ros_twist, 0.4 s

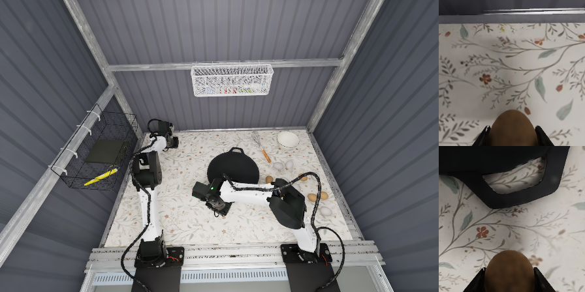R 190 50 49, 15 -5 -99, -50 -86 -4, 41. L 605 332 48, 59 1 -81, 0 -100 -1, 41. Camera -132 45 890, 64 0 -77, -2 -100 -2

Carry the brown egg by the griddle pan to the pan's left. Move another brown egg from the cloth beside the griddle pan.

right_twist: {linear: {x: -0.002, y: 0.003, z: -0.024}, angular: {x: -0.03, y: 0.01, z: -0.01}}
right_gripper: {position: 0.038}
left_twist: {linear: {x: 0.025, y: 0.015, z: -0.034}, angular: {x: 0.00, y: 0.01, z: 0.03}}
left_gripper: {position: 0.037}
